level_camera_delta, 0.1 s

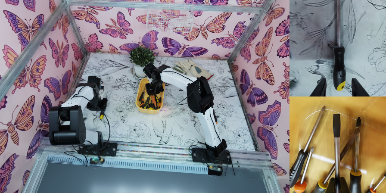R 57 821 558, -14 98 11, 97 11 22, 5. L -253 802 431, 0 99 10, 100 0 -7, 34. Camera 854, 1 84 55, 100 -1 0

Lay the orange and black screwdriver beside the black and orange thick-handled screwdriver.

R496426497504500504495 L500500500500500500499
